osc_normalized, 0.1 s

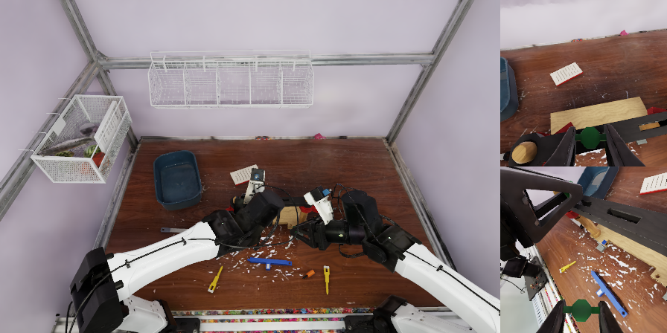R 209 -68 203, 29 81 -50, 61 -56 -56, 29. L 295 38 230, 83 -16 -53, -19 -98 0, 29. Camera -121 63 886, 63 -1 -78, -1 -100 0

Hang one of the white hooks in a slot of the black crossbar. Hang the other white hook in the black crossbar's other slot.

[0.000, 0.000, 0.000, 0.000, 0.000, 0.000, 0.63, 0.002, 0.004, 0.001, -0.003, 0.001, -0.072, 0.64]
